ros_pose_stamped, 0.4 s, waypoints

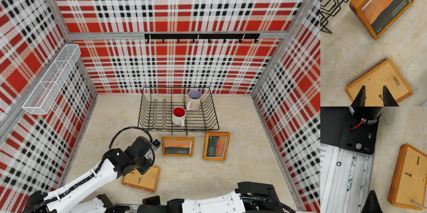R 22 136 75, 25 55 -80, 91 14 38, 0. L 208 133 135, 39 -25 -88, -70 -71 -11, 27. Camera -91 42 887, 64 4 -77, 4 -100 -2
right_pose: {position: {x: 0.0223, y: 0.1361, z: 0.0752}, orientation: {x: -0.577, y: -0.751, z: -0.311, w: 0.076}}
right_gripper: {position: 0.0000}
left_pose: {position: {x: 0.2077, y: 0.1335, z: 0.1349}, orientation: {x: 0.892, y: -0.382, z: 0.237, w: 0.041}}
left_gripper: {position: 0.0270}

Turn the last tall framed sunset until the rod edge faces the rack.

right_pose: {position: {x: 0.0685, y: 0.1488, z: 0.0738}, orientation: {x: -0.591, y: -0.742, z: -0.301, w: 0.099}}
left_pose: {position: {x: 0.2560, y: 0.1693, z: 0.0903}, orientation: {x: 0.789, y: -0.566, z: 0.082, w: 0.224}}
left_gripper: {position: 0.0282}
